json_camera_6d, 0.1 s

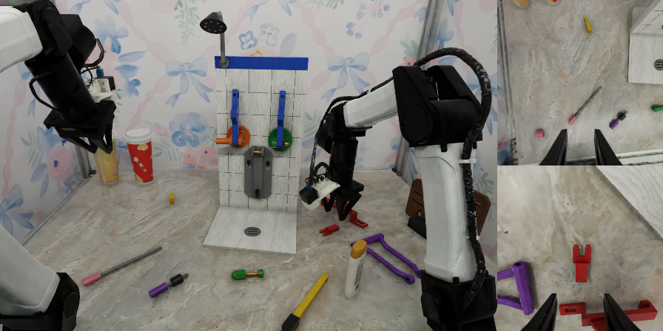R 223 117 797, -1 92 39, -51 -34 79, 45. L -286 -37 598, 4 63 77, 100 4 -8, 25. Camera 484, 1 -92 -40
{"right": {"position": [0.223, 0.117, 0.797], "rotation": [-0.859, 0.191, -0.475, -0.512, -0.340, 0.789], "gripper": 0.045}, "left": {"position": [-0.286, -0.037, 0.598], "rotation": [0.085, -0.774, 0.628, 0.996, 0.042, -0.082], "gripper": 0.025}}

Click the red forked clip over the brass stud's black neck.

{"right": {"position": [0.223, 0.129, 0.804], "rotation": [-0.862, 0.197, -0.467, -0.506, -0.344, 0.791], "gripper": 0.046}, "left": {"position": [-0.286, -0.037, 0.598], "rotation": [0.084, -0.773, 0.629, 0.996, 0.041, -0.082], "gripper": 0.025}}
